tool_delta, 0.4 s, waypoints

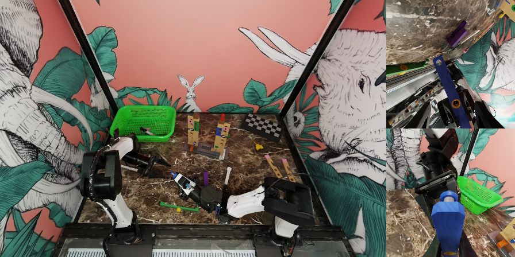R -64 695 311, -76 5 64, 61 -25 75, 20. L -121 734 360, 88 44 -18, 44 -61 66, 55. Camera 879, 1 77 64, 100 -1 0

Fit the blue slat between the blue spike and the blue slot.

R470572517465498550480 L528541487494521555501
